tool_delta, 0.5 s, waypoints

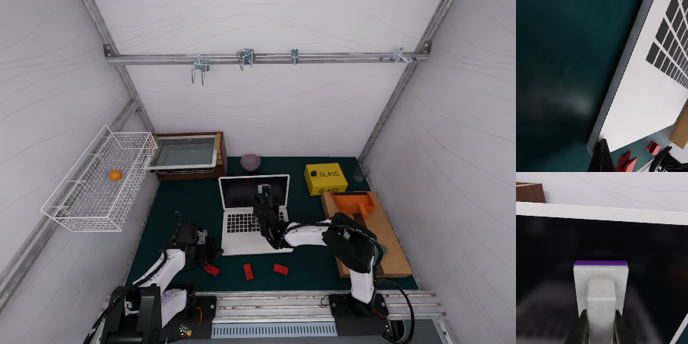R 23 742 521, -5 20 98, 100 -4 6, 20. L -158 866 327, 57 77 29, 68 -64 37, 0. Camera 890, 0 75 66, 100 0 0

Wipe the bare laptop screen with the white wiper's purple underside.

R523557499502505506480 L485475506510496495500
